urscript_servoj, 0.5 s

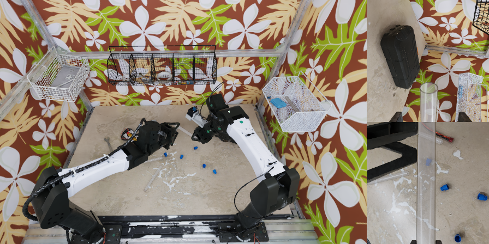R joints 20 90 94 -67 -26 -19, 318 -113 246, 21 54 -81, 73 -64 -24, 14. L joints -45 89 66 4 -8 -92, 361 -35 253, 74 -58 -34, 26 -21 94, 44. Camera -124 -64 874, 65 0 -76, -2 -100 -1
servoj([0.3450, 1.5729, 1.6351, -1.1770, -0.4494, -0.3297]) # right
rq_move(218) # right
servoj([-0.7894, 1.5568, 1.1550, 0.0671, -0.1337, -1.6007]) # left
rq_move(135) # left

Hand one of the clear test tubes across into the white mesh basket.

servoj([0.2228, 1.6579, 1.7647, -1.1807, -0.3008, -0.4591]) # right
rq_move(255) # right
servoj([-0.8145, 1.3882, 1.0158, -0.0880, -0.1426, -1.4371]) # left
rq_move(106) # left
